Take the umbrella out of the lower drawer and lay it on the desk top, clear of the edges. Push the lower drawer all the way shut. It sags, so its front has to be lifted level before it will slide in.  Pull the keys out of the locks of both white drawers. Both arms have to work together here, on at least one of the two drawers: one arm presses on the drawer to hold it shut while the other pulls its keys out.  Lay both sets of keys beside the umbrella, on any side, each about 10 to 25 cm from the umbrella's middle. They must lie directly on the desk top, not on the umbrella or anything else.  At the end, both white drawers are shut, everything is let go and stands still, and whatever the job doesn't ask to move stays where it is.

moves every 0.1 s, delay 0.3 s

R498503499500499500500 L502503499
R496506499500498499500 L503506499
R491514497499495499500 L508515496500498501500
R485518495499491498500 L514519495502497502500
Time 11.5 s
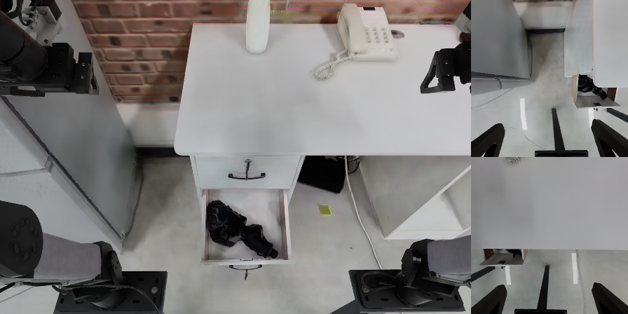C554 R601588355498590544600501502092 L428587351498590544600501503092

R479522492500488496500 L519524493504496503500
R476524491501485495500 L519524493506494504500
R481519493503487495500 L513519497507493504500
R482519495503487495500 L512520499507492504494
R482522497503486495500 L512522500507491504494
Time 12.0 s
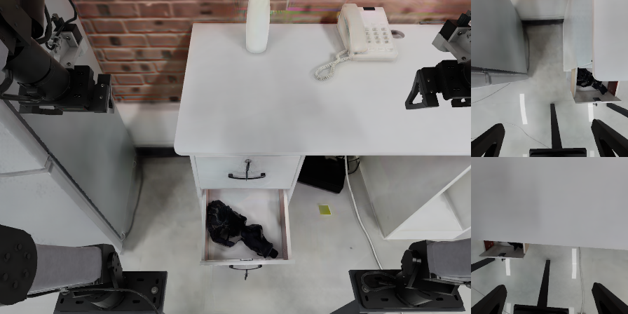C554 R594598352493593537599502512092 L435599347498592539600502502092

R478527495502484494500 L516528497507491504500
R484520497502488495500 L511519499507491503500
R483519497503488495500 L510518500507490503500
R482521497503487495500 L510520501508489504500
R478528493502484495500 L515528497507490504500
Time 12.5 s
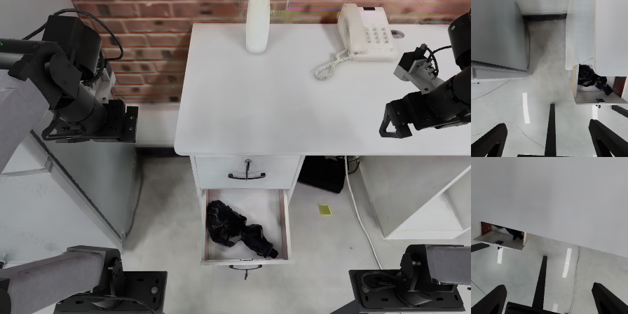C554 R586611348491594532596499530092 L443612343492592539600506505087

R483521496502487496500 L511521498507491503500
R483521497503487496500 L510519499508490503495
R481522498503487495500 L511520500509489503495
R477529494502484495500 L516528497507490503500
R483522496502488496500 L511521498507490502500
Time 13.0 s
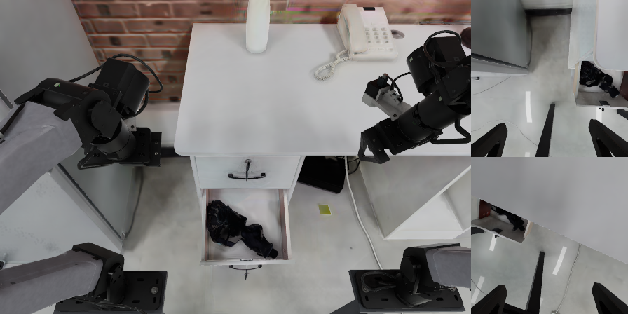C554 R579621345489595529590497543092 L449623340486591539599511510086

R484522498502488496500 L511523500507489502500
R481524498502487496500 L512526499507489503500
R477532495500485495500 L516533496505490504500
R482528496500487496500 L511526498505491503500
R483528498500488496500 L511525499506490503494
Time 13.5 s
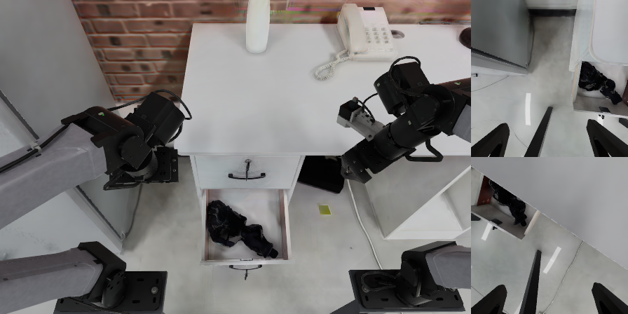C554 R571632342489596526582494558092 L456634337481589542598513516082

R481528498501487496500 L512526499507490503494
R476534495500484495500 L516533495506491504500
R481528496500487496500 L511526496506492503500
R482527498501488497500 L511525497507492502500
R481528500501489497500 L513526497507491502500
